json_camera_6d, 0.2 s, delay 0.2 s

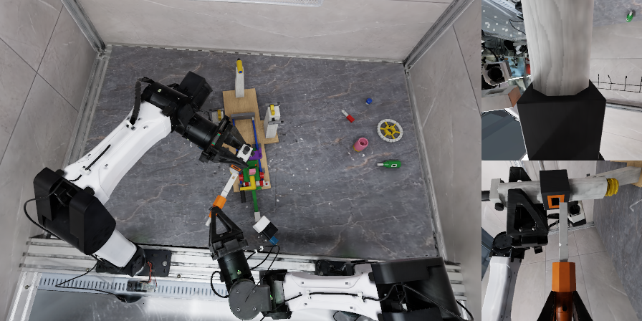R -54 118 595, -35 -88 32, -19 40 90, 15. L 11 -6 603, 86 51 11, 45 -83 33, 28. Camera 829, 1 -34 -94
{"right": {"position": [-0.054, 0.118, 0.595], "rotation": [0.916, -0.252, 0.311, -0.195, 0.399, 0.896], "gripper": 0.015}, "left": {"position": [0.011, -0.006, 0.603], "rotation": [-0.261, 0.231, 0.937, 0.447, -0.831, 0.329], "gripper": 0.028}}

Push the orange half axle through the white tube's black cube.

{"right": {"position": [-0.053, 0.117, 0.598], "rotation": [0.918, -0.267, 0.292, -0.169, 0.403, 0.899], "gripper": 0.000}, "left": {"position": [0.018, 0.000, 0.611], "rotation": [-0.272, 0.313, 0.910, 0.460, -0.788, 0.409], "gripper": 0.014}}
